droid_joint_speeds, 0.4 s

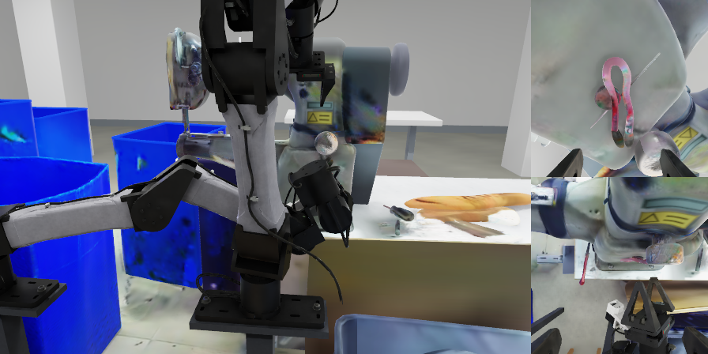R joints -13 76 100 -84 -5 -12, 276 -273 317, 48 -1 -88, 1 -100 2, 92. L joints -77 172 144 56 -83 -102, 300 -329 142, 99 10 7, -12 62 78, 60. Camera -513 -294 391, 95 10 -29, 11 -99 0

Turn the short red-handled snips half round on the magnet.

[0.00, 0.00, 0.00, 0.00, 0.00, 0.00, 0.00, 0.00, 0.00, 0.00, -0.01, 0.00, -0.01, 0.35]
